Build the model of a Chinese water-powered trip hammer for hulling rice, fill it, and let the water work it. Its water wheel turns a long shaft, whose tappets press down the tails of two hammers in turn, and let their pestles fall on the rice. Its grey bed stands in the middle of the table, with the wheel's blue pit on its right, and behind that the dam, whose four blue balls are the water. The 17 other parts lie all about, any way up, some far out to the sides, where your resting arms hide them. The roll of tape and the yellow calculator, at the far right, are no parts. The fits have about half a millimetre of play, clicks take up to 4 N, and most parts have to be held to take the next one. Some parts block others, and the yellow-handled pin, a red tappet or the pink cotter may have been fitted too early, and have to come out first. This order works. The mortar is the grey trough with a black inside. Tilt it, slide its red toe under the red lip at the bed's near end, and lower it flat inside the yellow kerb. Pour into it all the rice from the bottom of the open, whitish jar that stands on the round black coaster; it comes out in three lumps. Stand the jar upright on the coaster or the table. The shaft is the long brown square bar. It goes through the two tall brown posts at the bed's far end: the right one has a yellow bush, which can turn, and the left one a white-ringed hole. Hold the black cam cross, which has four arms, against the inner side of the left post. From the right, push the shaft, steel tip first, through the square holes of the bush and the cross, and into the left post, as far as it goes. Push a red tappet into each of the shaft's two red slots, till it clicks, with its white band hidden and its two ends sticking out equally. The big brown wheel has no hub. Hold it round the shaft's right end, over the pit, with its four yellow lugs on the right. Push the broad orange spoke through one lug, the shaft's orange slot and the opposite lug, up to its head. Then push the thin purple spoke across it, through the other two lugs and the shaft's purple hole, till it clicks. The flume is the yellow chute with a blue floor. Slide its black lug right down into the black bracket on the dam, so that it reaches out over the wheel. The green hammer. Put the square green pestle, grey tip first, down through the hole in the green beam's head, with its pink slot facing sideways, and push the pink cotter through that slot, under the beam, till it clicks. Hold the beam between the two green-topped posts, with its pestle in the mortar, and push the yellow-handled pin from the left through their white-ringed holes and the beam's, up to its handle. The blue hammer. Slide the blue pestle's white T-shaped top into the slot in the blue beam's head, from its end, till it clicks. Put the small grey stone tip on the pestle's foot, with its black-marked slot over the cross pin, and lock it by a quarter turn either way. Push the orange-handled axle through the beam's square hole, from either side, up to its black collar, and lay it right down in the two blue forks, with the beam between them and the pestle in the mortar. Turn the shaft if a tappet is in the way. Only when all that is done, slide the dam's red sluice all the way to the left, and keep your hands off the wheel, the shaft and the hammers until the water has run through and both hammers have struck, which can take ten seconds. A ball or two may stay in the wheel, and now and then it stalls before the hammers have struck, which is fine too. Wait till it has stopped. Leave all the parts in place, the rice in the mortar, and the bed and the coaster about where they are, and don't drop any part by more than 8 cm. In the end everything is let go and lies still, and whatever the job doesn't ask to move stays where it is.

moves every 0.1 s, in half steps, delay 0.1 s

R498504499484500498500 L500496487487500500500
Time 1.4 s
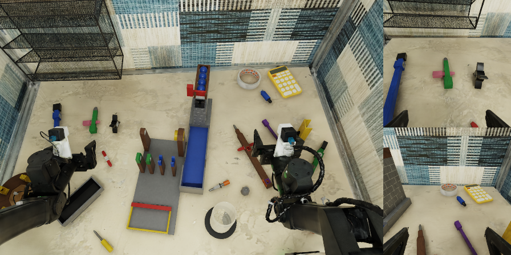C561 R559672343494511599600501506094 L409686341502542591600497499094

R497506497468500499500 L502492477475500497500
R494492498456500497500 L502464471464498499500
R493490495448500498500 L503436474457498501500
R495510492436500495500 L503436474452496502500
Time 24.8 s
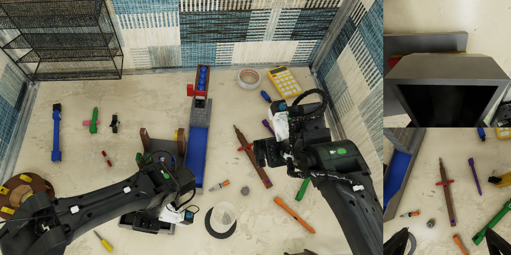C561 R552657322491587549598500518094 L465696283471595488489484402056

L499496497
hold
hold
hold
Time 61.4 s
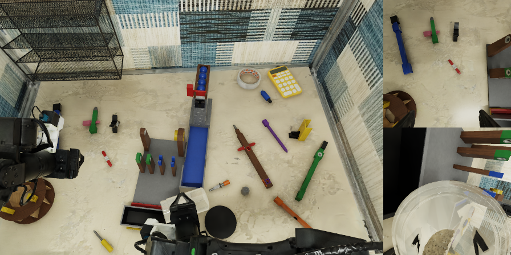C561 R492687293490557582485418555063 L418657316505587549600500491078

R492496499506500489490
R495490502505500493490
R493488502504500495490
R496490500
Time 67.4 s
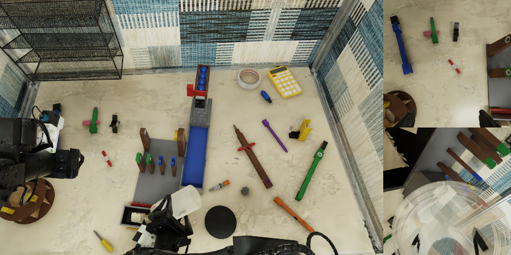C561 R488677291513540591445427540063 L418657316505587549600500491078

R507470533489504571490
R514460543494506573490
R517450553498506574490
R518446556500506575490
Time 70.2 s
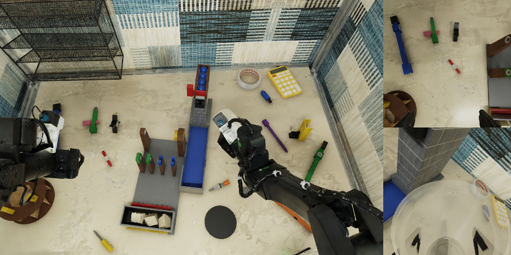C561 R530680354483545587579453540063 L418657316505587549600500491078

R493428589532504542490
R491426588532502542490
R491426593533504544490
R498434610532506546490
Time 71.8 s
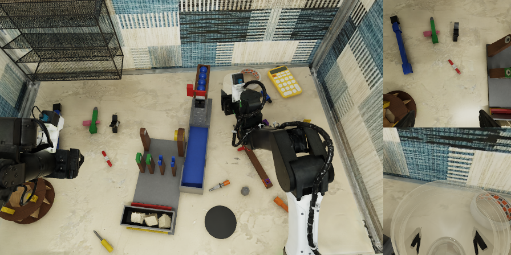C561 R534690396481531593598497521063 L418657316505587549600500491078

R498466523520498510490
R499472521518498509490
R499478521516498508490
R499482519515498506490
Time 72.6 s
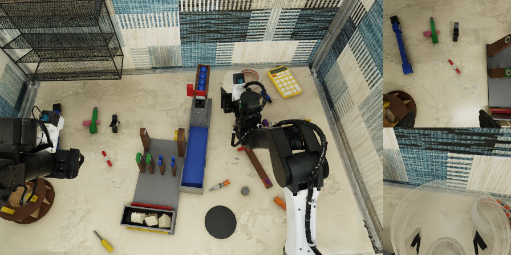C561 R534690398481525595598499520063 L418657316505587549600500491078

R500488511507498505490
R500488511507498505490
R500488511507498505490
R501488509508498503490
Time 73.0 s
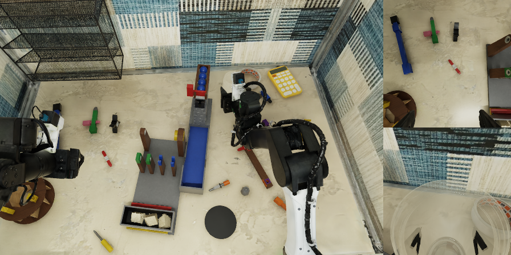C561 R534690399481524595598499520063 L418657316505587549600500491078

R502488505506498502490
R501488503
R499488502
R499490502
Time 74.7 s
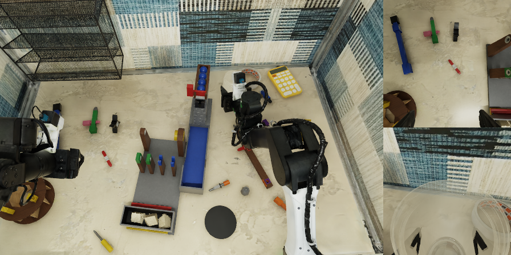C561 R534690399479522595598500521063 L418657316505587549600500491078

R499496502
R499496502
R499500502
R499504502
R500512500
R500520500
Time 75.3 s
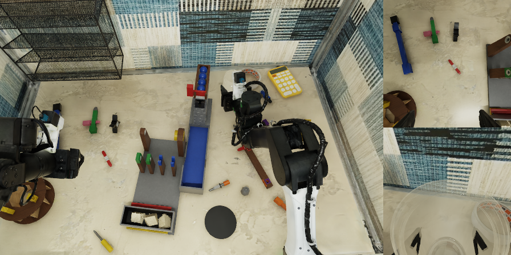C561 R534689400479521595598500521063 L418657316505587549600500491078

R501520498
R501514498
R501510498
R501510498
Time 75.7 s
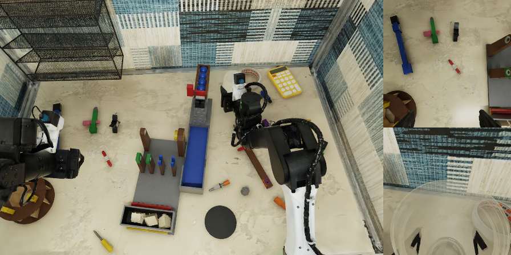C561 R534690400479521596598500521063 L418657316505587549600500491078

R501510498
R501510498
R501510498
R501510498
R501510498
R501510498
R501510498
R501510498
R501510498
R501508498
R501508498
R501508498
R501508498
R501508498
R501508498
R501508498
R501508498
R501508498
R501508498
R501508498
R501508498
R501508498
R501508498498500499532
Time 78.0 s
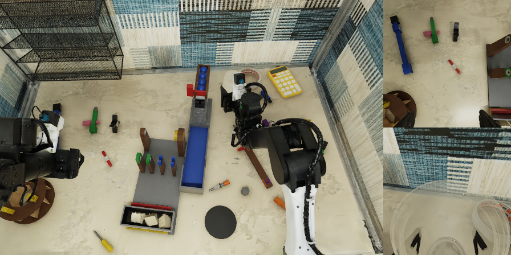C561 R534690400479520596598500521063 L418657316505587549600500490078

R501508498498500499532
R501506498498500499527
R500486500
R499468504510500502500
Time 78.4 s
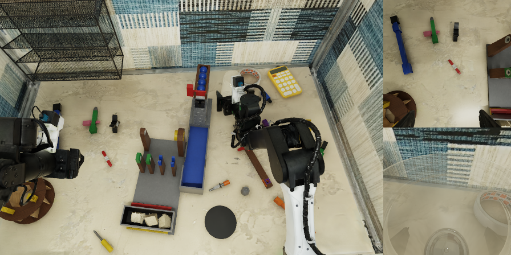C561 R534695399480526594598500521093 L418657316505587549600500490078

R499466504510500502500
R502462494512500502500
R504458484512500502500
R506454472512500502500
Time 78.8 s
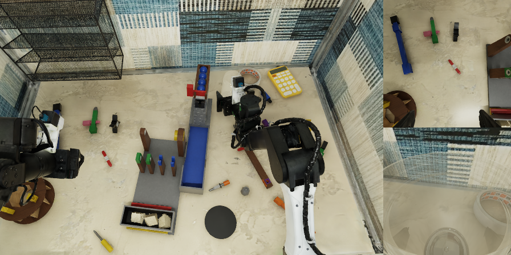C561 R534696398480526594598500521093 L418657316505587549600500490078

R507440469514500503500
R511422453518500504500
R513416441518500504500
R510424457518500504500
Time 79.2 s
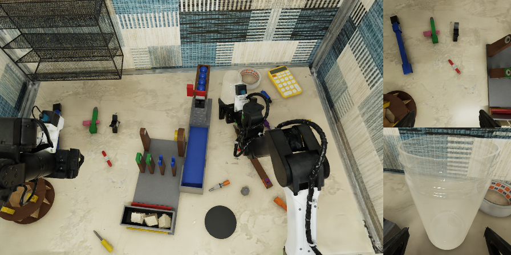C561 R536696390480527594598500521093 L418657316505587549600500490078

R510432455514498503500
R511444447510498502500
R511456448506498500500
R507462447501494498489
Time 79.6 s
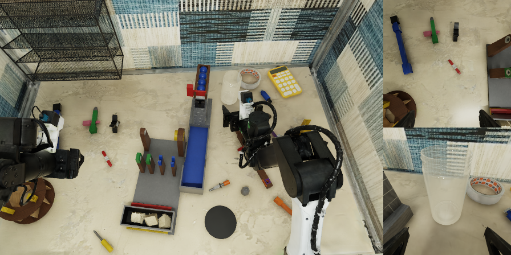C561 R539693380480527594598500521093 L418657316505587549600500490078

R506472443494492498489
R510486427487488495494
R507490447489490496500
R508498443485490494486
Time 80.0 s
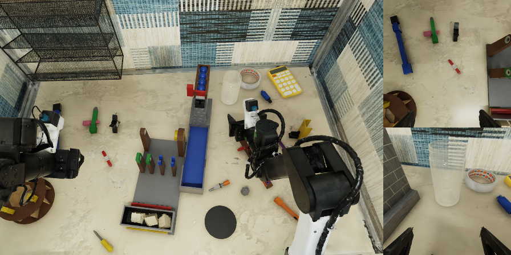C561 R541691369478532592597500523083 L418657316505587549600500490078

R507508434479488492486
R512514415473488492493
R509506435481488493500
R510508433479488492485
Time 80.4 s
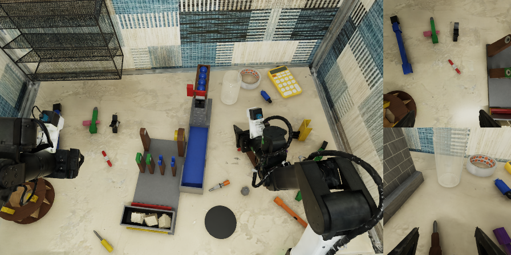C561 R544692359476542588596500526069 L418657316505587549600500490078

R510514427477488494485
R514518411473488492492
R509512429479488494500
R507514428477488494486
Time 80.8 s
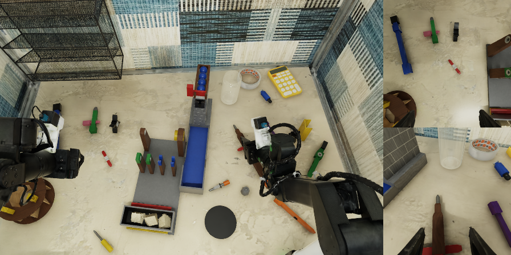C561 R547693348474551582596500530055 L418657316505587549600500490078

R508520420472486494486
R512522404470486493493
R508518422476488495500
R507520424476488495500
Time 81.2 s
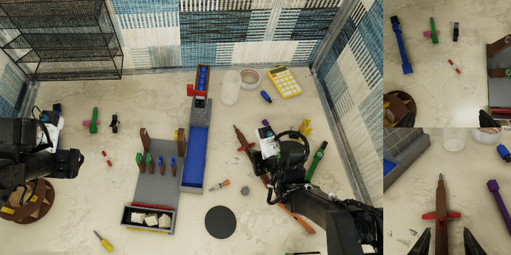C561 R550694337473560576595501533041 L418657316505587549600500490078

R506520427476488495500
R507516428478488496500
R503512435480488497500
R500512442482488498500
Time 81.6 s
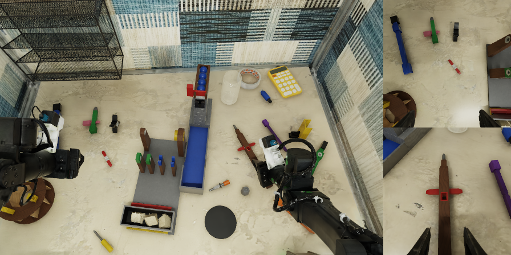C561 R553695328473566570594501535041 L418657316505587549600500490078

R498514452484490498500
R506502455490494498500
R517488455494496498500
R511486464
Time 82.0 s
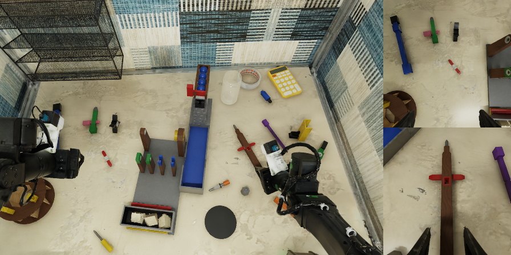C561 R555696323473570566593501536041 L418657316505587549600500490078

R501492475
R490508481493492502500
R489510483493494502500
R492506488496494500500
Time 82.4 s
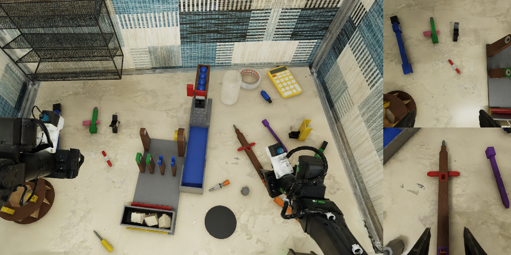C561 R557694320474570567593500536041 L418657316505587549600500490078

R492506488497496501500
R493504491
R494500493
R498496499
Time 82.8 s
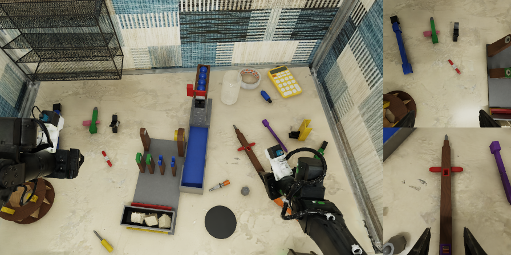C561 R556695319473571565593501537041 L418657316505587549600500490078

R499494502
hold
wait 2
R495508519504500500500
R492516533510500497500
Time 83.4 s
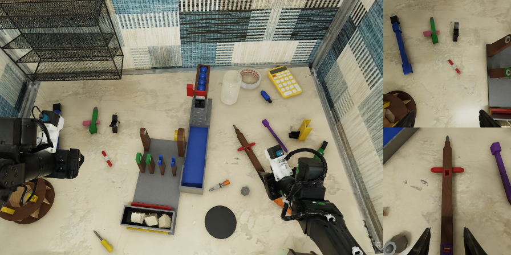C561 R556694319473571565593501538041 L418657316505587549600500490078

R493522542513500499500
R498512535513502499500
R502506530511504498500
R502504524507504498500
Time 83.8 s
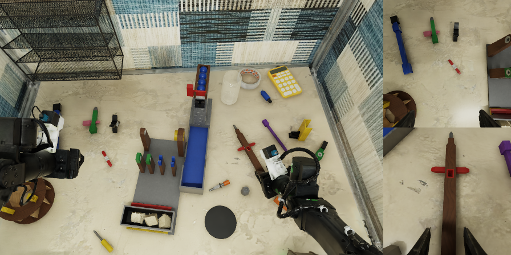C561 R554699322471570566592500540041 L418657316505587549600500490078

R501514513
R502520507498506499500
R500518504496506499500
R500520504496506500500
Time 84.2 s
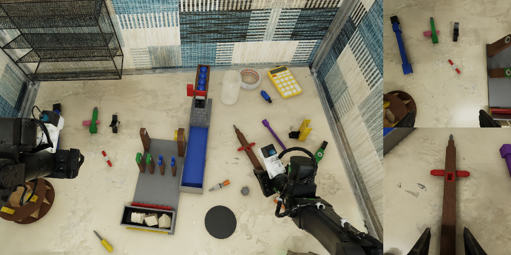C561 R553701323471569566591499541041 L418657316505587549600500490078

R502520505496506500500
R502516505496504500500
R502510505
R504506506
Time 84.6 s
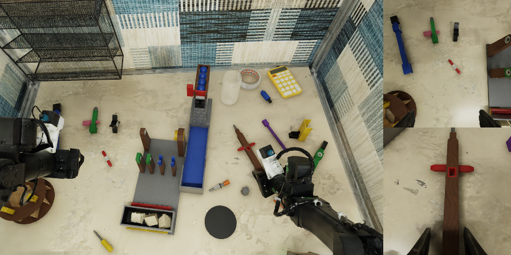C561 R553703323471571564591501541041 L418657316505587549600500490078

R504504506
R504504506
R504502506
R504500506
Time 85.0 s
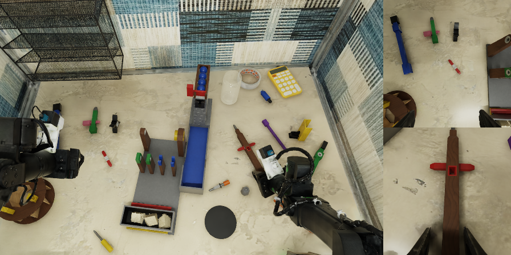C561 R553704323471571564591501541041 L418657316505587549600500490078

R502498505
R500498504
hold
hold
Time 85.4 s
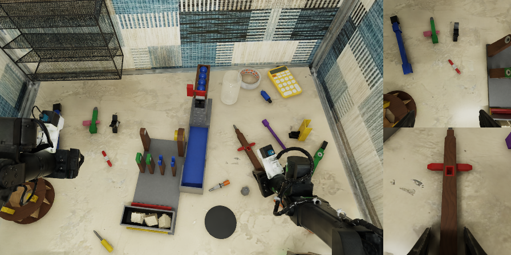C561 R554704323472571564592501539041 L418657316505587549600500490079

hold
hold
hold
R499498502503500499460
R501498503503500499460
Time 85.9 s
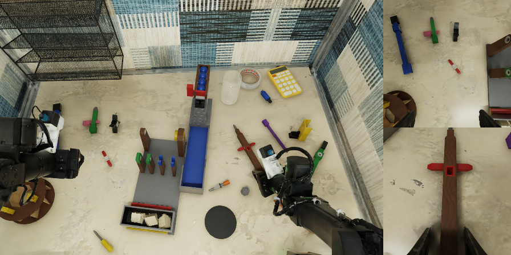C561 R553704323472571564592501539029 L418657316505587549600500490079

R501498503500500500482
R500498500500500500483
R500498500500500500483
hold
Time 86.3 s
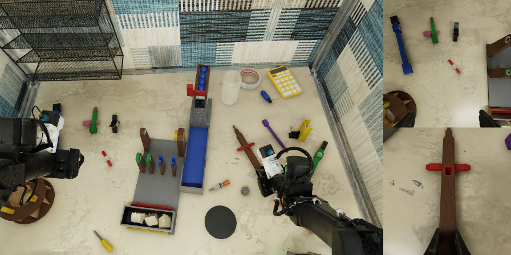C561 R554704323472571564592500539017 L418657316505587549600500490079

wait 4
R499484485491500501490 L530498505500510496491
R499472468482500502490 L560498510499522491491
R497468461478500501490 L570496513500526489495
R487456459478500501490 L581492517502530490488
R479452454478498502490 L584488520502532488488
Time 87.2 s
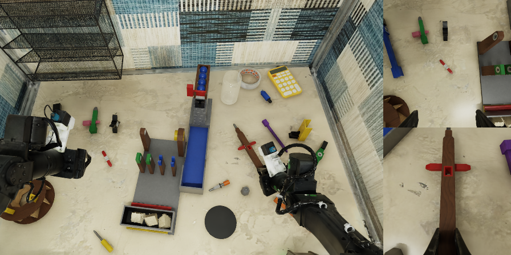C561 R553698322472573562592502539017 L424658316511588546598497482068

R475446452478498502490 L589486524504534489493
R472438455482498502490 L589486524502534488487
R467440456481498499490 L590486523504534489488
R464442455481498499490 L590486521502534488494
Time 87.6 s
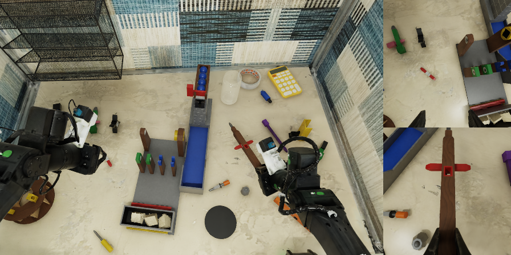C561 R548686318470576557591504542017 L437658319522588543594492467050

R478460462483500500490 L569488515503528491500
R481458465487500501490 L567488514503528491488
R476452466487500500490 L572488514502530488488
R465436468491498501490 L586486517502534488493
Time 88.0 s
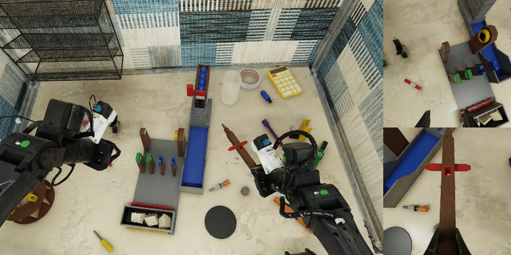C561 R543677313468579552590507544017 L447658321531587538588488454039

R472442477 L572488514502528490500
R478456483496500500490 L576488513502530488500
R477468487496498500490 L582488513502534488500
R471466491497494501490 L593488515503538486500
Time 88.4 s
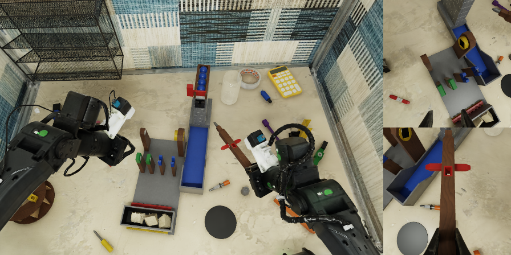C561 R537667311465579550588509547017 L458657323540586533581484443035

R462456499499492502490 L596490518502536488500
R454448502501492503490 L593492519500534489500
R437462509497492503490 L565492514501524492500
R425478513492494505490 L537494503500516494500
